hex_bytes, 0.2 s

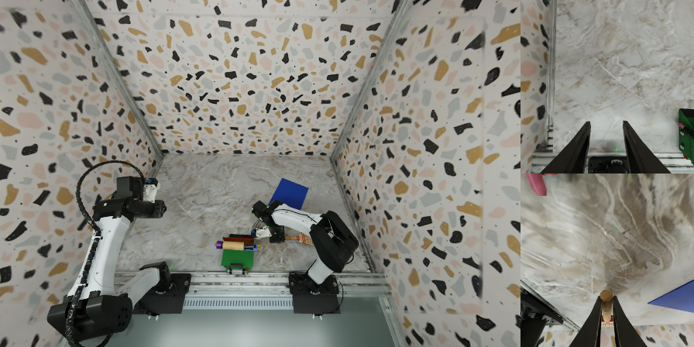R 117 833 316, 24 97 2, -1 -1 100, 14. L -387 674 366, 0 87 48, 100 -1 1, 43. Camera 872, 3 76 64, 100 -4 0

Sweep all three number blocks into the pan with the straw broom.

8008037FD800800800FFF800800800800800800886
